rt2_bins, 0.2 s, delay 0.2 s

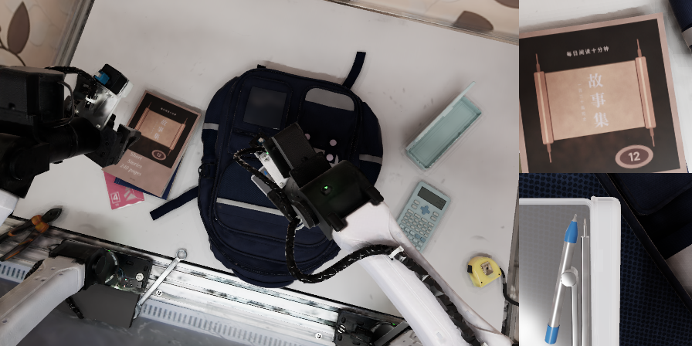R 247 -39 120, 14 15 -98, 83 -55 4, 7. L 270 286 169, 46 -17 -87, -34 -94 1, 53. Camera 154 1 749, 16 4 -99, 24 -97 0

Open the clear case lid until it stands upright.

0 128 128 128 128 128 128 242 128 128 128 128 128 128 108
